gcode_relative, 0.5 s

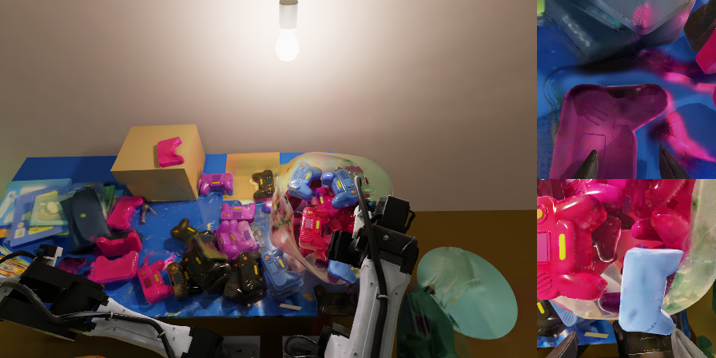R 201 -176 177, 45 12 -89, -19 -95 -23, 70. L 201 584 22, 65 -9 -76, -9 -100 4, 45. Camera -105 -8 817, 64 2 -77, 0 -100 -3

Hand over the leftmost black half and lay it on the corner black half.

T1 G91 G1 X7.3 Y-2.9 Z-44.5 A-2.1 B-3.2 C0.5 S69.6
T2 G91 G1 X0.0 Y0.0 Z0.0 A0.0 B0.0 C0.0 S45.8
